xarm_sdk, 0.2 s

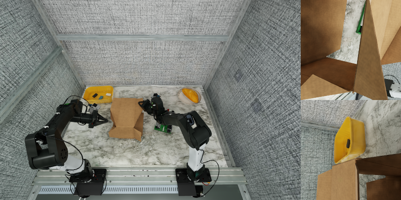R 428 15 158, 64 71 -29, 1 -38 -92, 3. L 271 219 181, 17 -83 -54, 14 -52 84, 0. Camera -125 -52 873, 63 -1 -78, 0 -100 0
right.set_servo_cartesian([427.7, 14.8, 158.3, -107.6, -14.5, -37.3])
right.set_gripper_position(24)
left.set_servo_cartesian([270.9, 218.8, 180.9, 122.6, 1.7, 12.5])
left.set_gripper_position(0)

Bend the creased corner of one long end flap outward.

right.set_servo_cartesian([427.8, 14.9, 158.3, -107.6, -14.5, -37.3])
right.set_gripper_position(0)
left.set_servo_cartesian([283.8, 200.3, 185.1, 122.0, -0.2, 13.4])
